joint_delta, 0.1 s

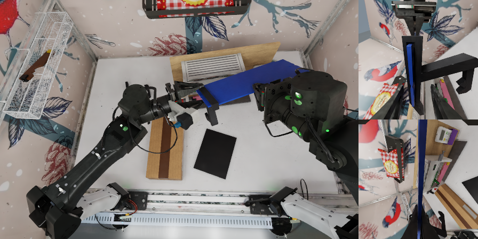R joints 34 68 95 -57 11 97, 283 -155 404, 81 32 -49, -47 -17 -87, 4. L joints -34 74 61 12 36 59, 285 -9 366, 35 -94 -2, -49 -16 -86, 51. Camera 0 5 853, 39 8 -92, 3 -100 -8

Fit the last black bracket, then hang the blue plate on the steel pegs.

R501502501493513500496 L560435457460558489501
